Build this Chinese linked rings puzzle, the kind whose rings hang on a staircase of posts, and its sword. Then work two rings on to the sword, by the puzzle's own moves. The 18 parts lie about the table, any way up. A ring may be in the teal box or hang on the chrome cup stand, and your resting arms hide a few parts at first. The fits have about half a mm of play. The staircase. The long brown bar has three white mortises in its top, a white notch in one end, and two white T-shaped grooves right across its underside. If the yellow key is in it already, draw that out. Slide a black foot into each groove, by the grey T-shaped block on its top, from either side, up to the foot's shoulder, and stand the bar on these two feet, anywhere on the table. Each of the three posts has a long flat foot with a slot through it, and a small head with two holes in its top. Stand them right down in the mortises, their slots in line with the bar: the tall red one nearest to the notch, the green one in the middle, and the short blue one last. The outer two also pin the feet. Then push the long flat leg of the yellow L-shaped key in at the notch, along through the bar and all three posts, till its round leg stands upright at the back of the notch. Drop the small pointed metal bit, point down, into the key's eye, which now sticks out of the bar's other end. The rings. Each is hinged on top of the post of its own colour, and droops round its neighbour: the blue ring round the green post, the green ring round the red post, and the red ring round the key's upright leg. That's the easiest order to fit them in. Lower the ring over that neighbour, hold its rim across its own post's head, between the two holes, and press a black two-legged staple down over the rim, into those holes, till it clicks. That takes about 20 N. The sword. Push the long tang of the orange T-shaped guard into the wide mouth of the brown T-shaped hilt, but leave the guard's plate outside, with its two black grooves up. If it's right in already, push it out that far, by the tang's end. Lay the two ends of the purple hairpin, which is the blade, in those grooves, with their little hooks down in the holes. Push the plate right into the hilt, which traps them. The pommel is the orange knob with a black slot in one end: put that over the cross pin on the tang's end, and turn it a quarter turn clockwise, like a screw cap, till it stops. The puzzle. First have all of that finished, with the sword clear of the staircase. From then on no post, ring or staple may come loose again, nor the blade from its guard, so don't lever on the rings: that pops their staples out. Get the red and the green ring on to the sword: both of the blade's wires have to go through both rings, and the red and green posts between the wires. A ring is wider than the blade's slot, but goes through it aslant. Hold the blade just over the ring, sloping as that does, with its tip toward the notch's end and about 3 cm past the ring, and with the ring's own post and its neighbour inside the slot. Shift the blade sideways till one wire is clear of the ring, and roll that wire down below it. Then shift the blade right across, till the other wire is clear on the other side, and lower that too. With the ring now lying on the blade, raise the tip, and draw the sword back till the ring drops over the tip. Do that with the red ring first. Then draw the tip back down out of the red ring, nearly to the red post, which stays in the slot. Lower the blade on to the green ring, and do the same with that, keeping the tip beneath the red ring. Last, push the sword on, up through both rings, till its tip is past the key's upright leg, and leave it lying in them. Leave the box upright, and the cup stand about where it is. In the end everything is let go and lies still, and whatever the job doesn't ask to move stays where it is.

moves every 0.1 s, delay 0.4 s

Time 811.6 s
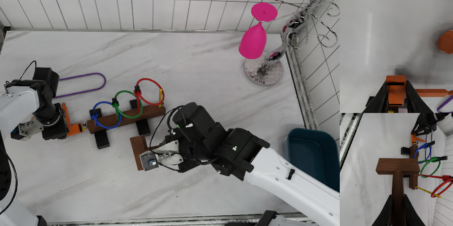C565 R509669301447581524474457587020 L430709322504600497467504594030

L482477493505515507490
L480477490505518508490
L478476488506521509490
L476475487506523510490
R485499502499498503490 L476475488506523510490
